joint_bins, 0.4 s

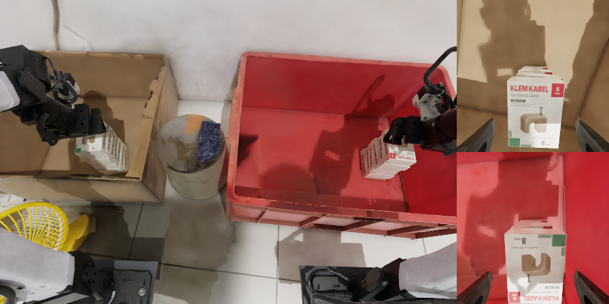R joints -29 111 68 -34 -4 -20, 349 -437 174, 25 -4 -97, -14 -99 0, 85. L joints 19 103 62 -35 2 7, 345 372 195, 25 5 -97, 21 -98 0, 85. Camera 46 6 730, 43 1 -90, 3 -100 0

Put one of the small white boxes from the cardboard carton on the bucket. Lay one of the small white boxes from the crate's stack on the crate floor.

128 132 123 137 128 128 233 128 134 121 140 128 128 234
